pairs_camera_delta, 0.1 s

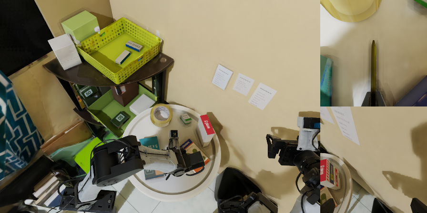R 388 100 614, 3 -41 91, 100 5 -1, 95. L 49 196 902, -8 -18 98, 100 1 9, 8. Camera 960, 1 -53 -84

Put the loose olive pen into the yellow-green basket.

R: position x=+0 y=+0 z=+0 grip=+1 | L: position x=-11 y=-5 z=-25 rotation rx=-1.5 ry=-1.1 rz=+0.6 grip=-8
